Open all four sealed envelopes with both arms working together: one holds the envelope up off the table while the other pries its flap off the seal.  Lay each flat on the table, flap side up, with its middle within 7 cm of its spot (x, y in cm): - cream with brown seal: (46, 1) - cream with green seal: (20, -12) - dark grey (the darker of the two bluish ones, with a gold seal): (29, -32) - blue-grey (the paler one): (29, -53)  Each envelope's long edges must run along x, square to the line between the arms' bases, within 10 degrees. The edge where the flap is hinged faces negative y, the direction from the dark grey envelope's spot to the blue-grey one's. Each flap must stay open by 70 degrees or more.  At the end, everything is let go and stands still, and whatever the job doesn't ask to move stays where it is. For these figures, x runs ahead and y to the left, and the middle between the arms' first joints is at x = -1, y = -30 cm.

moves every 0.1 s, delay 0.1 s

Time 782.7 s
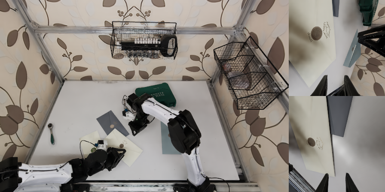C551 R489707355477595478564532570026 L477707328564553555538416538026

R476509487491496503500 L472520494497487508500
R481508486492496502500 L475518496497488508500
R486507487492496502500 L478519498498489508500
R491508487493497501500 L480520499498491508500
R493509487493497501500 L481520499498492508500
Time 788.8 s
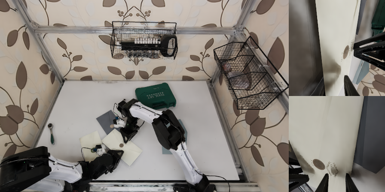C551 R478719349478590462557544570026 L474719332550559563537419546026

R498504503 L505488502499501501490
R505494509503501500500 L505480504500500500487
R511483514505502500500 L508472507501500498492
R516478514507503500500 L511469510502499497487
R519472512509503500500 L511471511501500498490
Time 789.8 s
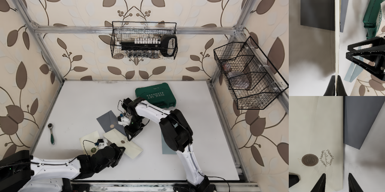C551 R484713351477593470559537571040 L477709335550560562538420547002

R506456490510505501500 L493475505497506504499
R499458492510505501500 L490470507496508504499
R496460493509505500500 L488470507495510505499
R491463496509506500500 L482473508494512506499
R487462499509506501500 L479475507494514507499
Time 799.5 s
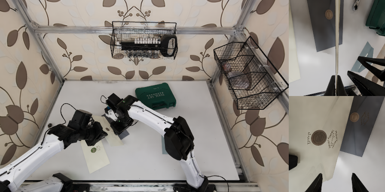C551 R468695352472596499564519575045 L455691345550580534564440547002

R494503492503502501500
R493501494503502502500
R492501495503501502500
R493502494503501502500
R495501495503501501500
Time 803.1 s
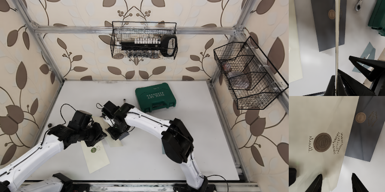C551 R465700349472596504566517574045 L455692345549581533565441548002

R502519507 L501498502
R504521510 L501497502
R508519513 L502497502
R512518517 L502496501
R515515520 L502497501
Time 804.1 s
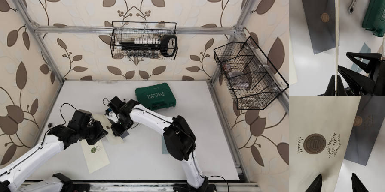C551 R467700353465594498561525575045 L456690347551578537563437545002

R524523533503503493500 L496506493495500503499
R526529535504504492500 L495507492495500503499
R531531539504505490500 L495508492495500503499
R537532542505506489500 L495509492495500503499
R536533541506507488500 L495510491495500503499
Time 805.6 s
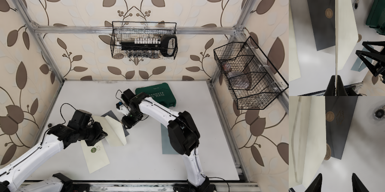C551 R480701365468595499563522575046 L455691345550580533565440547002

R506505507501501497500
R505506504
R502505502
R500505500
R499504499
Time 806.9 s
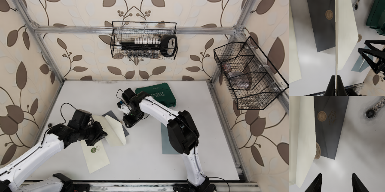C551 R482702367471596501564518575046 L454691346550580533565440546002

L478499517500511499499
L476498518500514498499
L476499515500516498499
R492501505500503504479 L478500512500518498499
R485503510500505507479 L478500511500519498499
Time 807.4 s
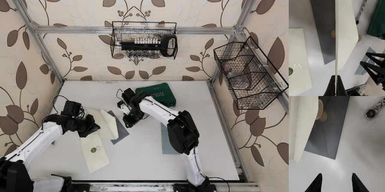C551 R482702367471596501564519575036 L441692357552581529570441540002

R474506518501509512489 L478500512499519498499
R465510525501513516500 L477501512499519497499
R471508522501511514500 L486500503498516497499
R468509524501512516500 L485501502498515497499
R465509526501514517500 L483501504498516496499
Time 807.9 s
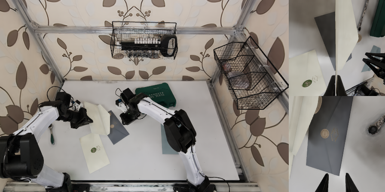C551 R473705372460591504568527569026 L431693366555581522576441529002

R472508522501512514500 L486500504498512496499
R475513520501511513500 L482503506497513496499
R476514518501511514500 L481502506496515496499
R482513514501509511500 L485501504496512496499
R487516510500507509500 L481504505496512496499
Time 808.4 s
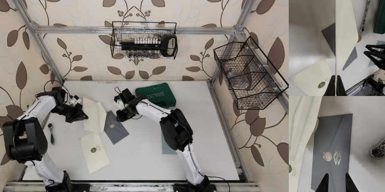C551 R464708379446584511570537560026 L422695374557581514579441516002

R491515507500506507500 L481504502495514495499
R494512505500505506500 L486502502495511495499
R496510504500504504500 L483505503495511495499
R498508503500503502500 L483506500494513495499
R498507502 L481507504494513495499
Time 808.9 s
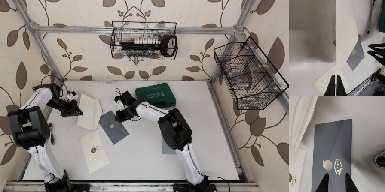C551 R462711381442580514571542557026 L412698381558581507581441504002

R500508501 L480511502494512496499
R500509501 L486513494492511496499
R501508500 L490512492492510496499
R501507500 L495512489492508496499
R501503501 L498512487492507496499
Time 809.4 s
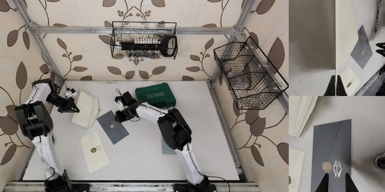C551 R461712381441579515571542556026 L404703388559581500580441492002

L501507485492504497514
L502507485492503497513
L495513486492502498518
L490518487492501497509
L487524488492500497513
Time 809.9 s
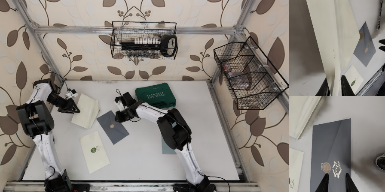C551 R461713381441579515571543556026 L402706388559580496580441488019

L486528489493499497509
L490529491494499497511
L494530491495500497507
L498524490494500497500
L495517489493500496500
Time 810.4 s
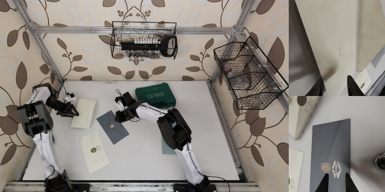C551 R461713381441579515572542556026 L397715388559581496580441489036

L490509490493499496500
L491505490494499496500
L491501489493499497500
L493501487493499496500
L495500488492500496500
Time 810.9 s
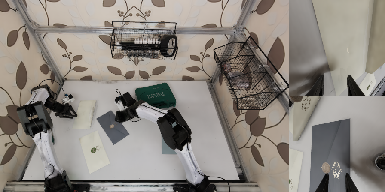C551 R461713381441579515572542556026 L392718389559581497580441488036

L498500486492499495500
L498499485491499495500
L499498484491499495500
L498496485491499495500
L498496485491499495500
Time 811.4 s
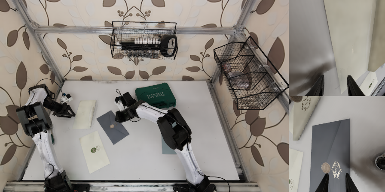C551 R461713381441579515572542556026 L389718390558581497580442488036

L500497485491499495500
L503499484491499495500
L505501484491499495500
L506501485491499495500
L506501485491499495500
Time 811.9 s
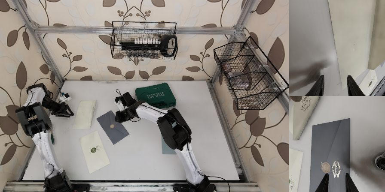C551 R461713381441580515572542555026 L387717390558581497580442488036

L505501485491499495500
L505501487493499496500
L504499489494499497500
L504496490495500497500
L505496491495500497500
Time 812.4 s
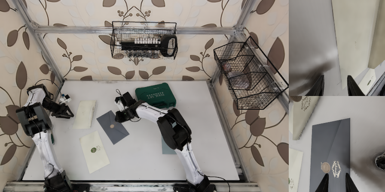C551 R461713381441580515572542555026 L388718388560580494579440490036

L505496491495500497500
L505496491495500497500
L505496491495500497500
L505496491495500497500
L505496491495500497500
L505495491495500497500
L505495491495500497500
L505495491495499497500
L505495490495499497500
L505495490495499497500
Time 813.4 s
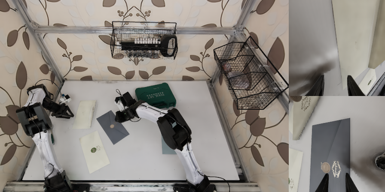C551 R461713381441580515572542555026 L388718389560580495579440489036

L505495490495499498500
L505496490495500498500
L505496490495500498500
L505496491495500498500
L505496491495500498500
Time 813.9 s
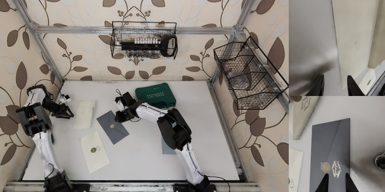C551 R461713381441580515572542555026 L388718389561579495579439490036

L507489489496498497488
L510484486496495496488
L517479483497493495493
L520474486501491496500
L522475492506489498500
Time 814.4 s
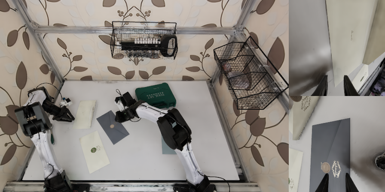C551 R461713381441580515572542555026 L393717381566574489575433500025

L522480500511489499500
L520489510516488501500
L519496517520488503500
L521499520521487503500
L521499521522486503500
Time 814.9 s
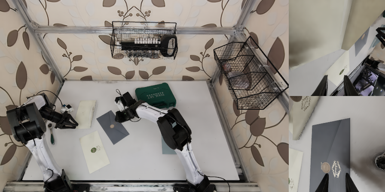C551 R461713381441580515572542555026 L406709366574566492566428518025

L521499522523486503500
L522499522523485503500
L522499523523485502500
L523498524524485502500
L522496526524485501500
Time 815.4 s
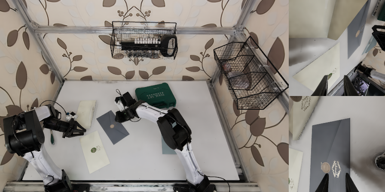C551 R461713381441580515572542555026 L420709357577564505560426529025

L521495527524485501500
L520493529524486501500
L519492530524486501500
L518490530524486500500
L518488531524487499500
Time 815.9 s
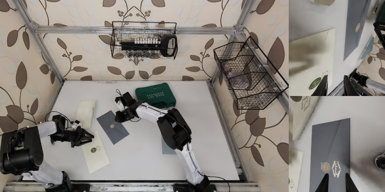C551 R461713381441580515572542555026 L432712348576562518553424538025

L518485532525487499500
L518483532525487499500
L518481532525487499500
L517480533525486499500
L510478539525489500500
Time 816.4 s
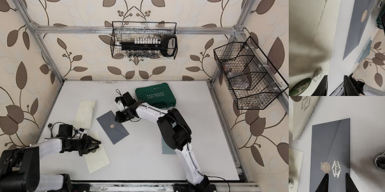C551 R461713381441580515572542555026 L443715341575560527546423544025

L509476540525489500500
L509474541526489499500
L511474535526490499500
L507472537526491499500
L506470538526492499500
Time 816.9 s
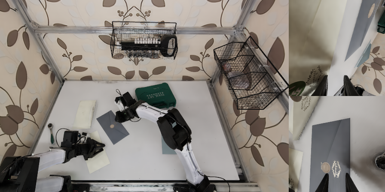C551 R461713381441580515572542555026 L448718339573560534542422547025

L506472536525492498500
L507472533524493498500
L507473532523493498500
L507475530522493498500
L507477529522493498500
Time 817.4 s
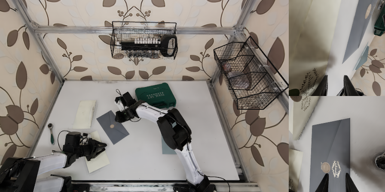C551 R461713381441580515572542555026 L450718340571558539539421546025

L505477529521493498500
L502476530520494498500
L501475529519495498500
L501475529519495499500
L500475528519496499500
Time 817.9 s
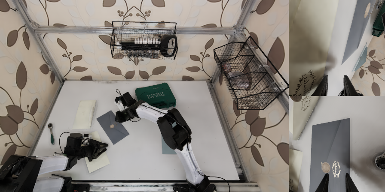C551 R461713381441580515572542555026 L451719340571557542537419546025

L500475528520496499500
L501475527519496499500
L501475525518497498500
L503475523517498498500
L504475520516500497500
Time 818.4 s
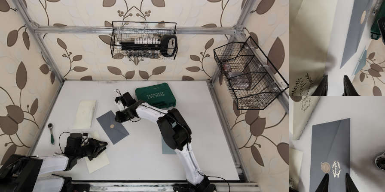C551 R461713381441580515572542555026 L450719343567557547538419544025

L505476517514501496500
L506478514513502496500
L505481512511502496500
L505484509509502497500
L504487506506502497500
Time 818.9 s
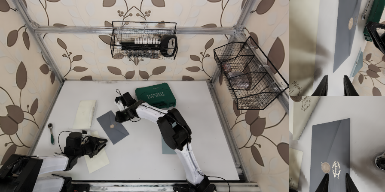C551 R461713381441580515572542555026 L450715346567552552537415538025

L503491504504501498500
L502494502503501499500
L501496502
L501498501
hold
